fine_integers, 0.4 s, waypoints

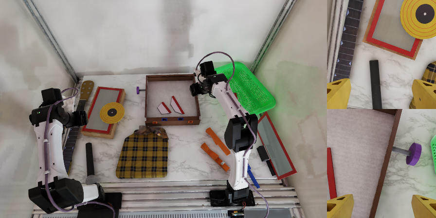R 523 -196 157, 48 9 -87, 27 -96 5, 61. L 296 389 251, 40 8 -91, 18 -98 -1, 60. Camera -104 1 986, 52 0 -85, -2 -100 -1
52349,-19588,15739,-29912,-4260,-7893,6054,29550,38919,25088,-30180,-2692,-6469,5981

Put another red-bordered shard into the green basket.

51427,-14226,10992,-29944,-5133,-6116,6090,29529,38902,25084,-30185,-2698,-6462,6034
